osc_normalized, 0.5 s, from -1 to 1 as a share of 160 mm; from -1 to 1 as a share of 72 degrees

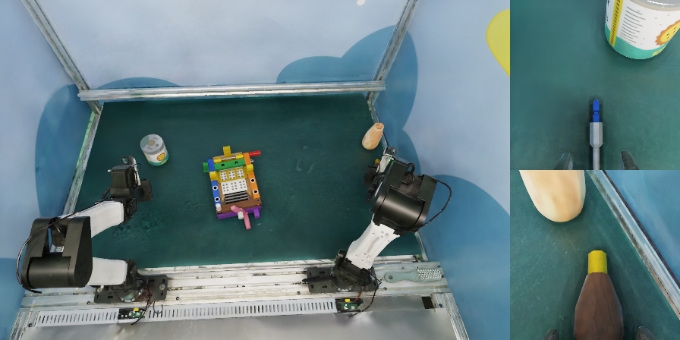R 348 -500 34, 71 -27 -65, -36 -93 -1, 51. L 325 321 54, 70 12 -71, 17 -99 0, 31. Camera -196 -40 946, 54 -3 -84, -5 -100 0

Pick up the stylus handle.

[0.039, -0.002, -0.077, 0.002, 0.002, 0.004, -0.14, 0.000, 0.000, 0.000, 0.000, 0.000, 0.000, 0.33]
